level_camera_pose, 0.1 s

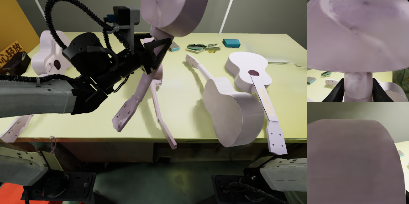R 134 0 388, -51 13 85, 76 53 37, 94. L 22 186 370, 81 -27 52, 52 -9 -85, 45. Camera 549, 0 77 64, 100 0 0
R533500347449513585576553537094 L505546343581473552552491415045

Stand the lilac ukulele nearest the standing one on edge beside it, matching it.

R533496346448508585575553541094 L506546343581473552552492415001
